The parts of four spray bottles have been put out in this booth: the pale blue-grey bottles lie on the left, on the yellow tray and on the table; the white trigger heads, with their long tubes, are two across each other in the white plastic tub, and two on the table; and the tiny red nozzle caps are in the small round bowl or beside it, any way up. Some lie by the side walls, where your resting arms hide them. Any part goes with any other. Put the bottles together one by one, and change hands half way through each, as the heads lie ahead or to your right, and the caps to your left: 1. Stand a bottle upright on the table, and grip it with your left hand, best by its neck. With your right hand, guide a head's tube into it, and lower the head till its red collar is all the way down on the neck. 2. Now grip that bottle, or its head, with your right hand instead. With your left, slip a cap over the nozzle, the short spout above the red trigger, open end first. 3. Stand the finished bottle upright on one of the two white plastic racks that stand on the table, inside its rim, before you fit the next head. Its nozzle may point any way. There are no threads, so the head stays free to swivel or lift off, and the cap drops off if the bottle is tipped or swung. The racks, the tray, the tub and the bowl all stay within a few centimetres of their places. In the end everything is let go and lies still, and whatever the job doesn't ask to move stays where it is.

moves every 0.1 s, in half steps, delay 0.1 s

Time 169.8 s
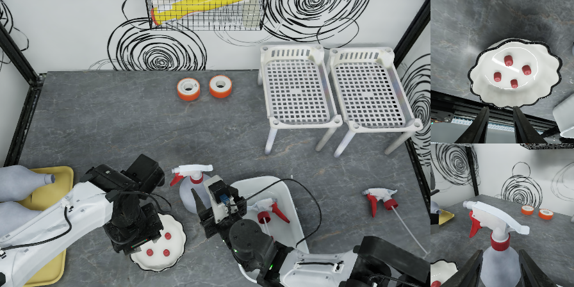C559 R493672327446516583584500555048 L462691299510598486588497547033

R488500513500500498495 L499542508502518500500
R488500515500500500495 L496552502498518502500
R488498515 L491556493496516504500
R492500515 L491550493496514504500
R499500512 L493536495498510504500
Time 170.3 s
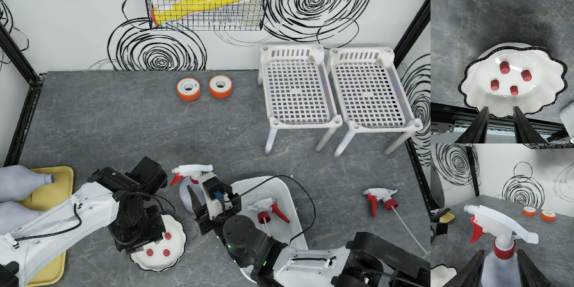C559 R490672329446516582584500555045 L462696300510598485592497539033

R499502512 L493532495498508504500
R499502512 L491532493496506504500
R496502516 L489534489495504506500
R496502516 L487536488493504505500
R497500512 L489532489495504506500
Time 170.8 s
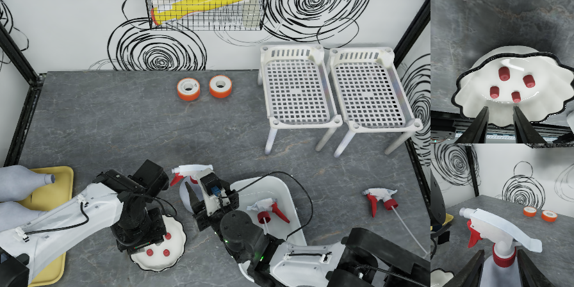C559 R489672331446516583584500555045 L462700300509598484593497536033

R497502510 L489528489496502504500
R497500510 L489526489
R499500508 L489524489
R503500506 L491520491
R504500504 L491518491496502504500
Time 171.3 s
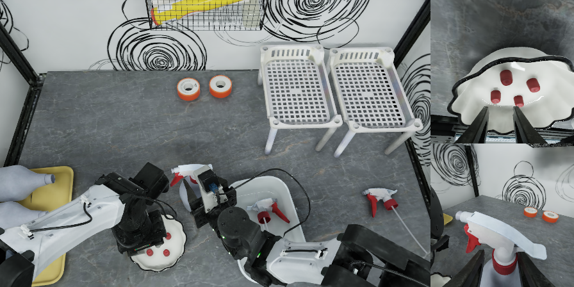C559 R488673332446516582584500555045 L462701299509598484593497536033

R504500504 L491518491495502506500
R504500504500500498494 L489516491495500506500
R504500502500500498494 L491516491495500506500
R502500502500500498488 L491514491
R500498500500500500488 L493510493
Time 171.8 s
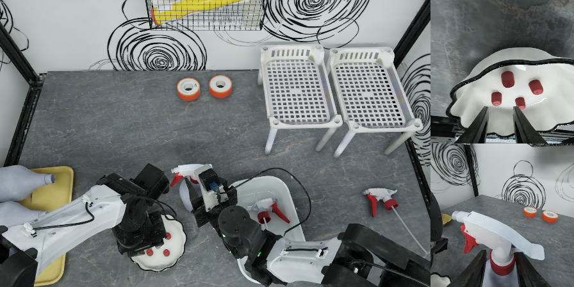C559 R488673333446517582584500555034 L461703298508598482594499535033

R500498500502500500488 L494504497
R500498500502500500488
R500498500502500500494
R500498500500500500494
R500498500500500500494
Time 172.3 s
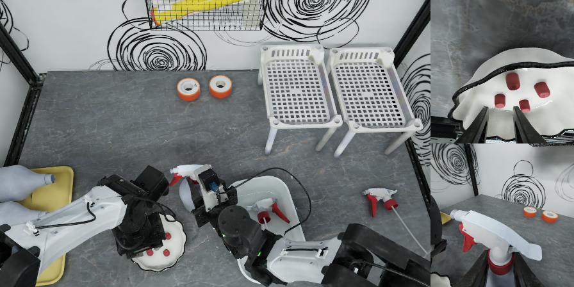C559 R488673333446517582584500555031 L461704298507598482594500535033

R500498500500500500504
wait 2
L502504502
L502508502502500498500
L502516500
L500522496
L500520498
L502516500500500500500
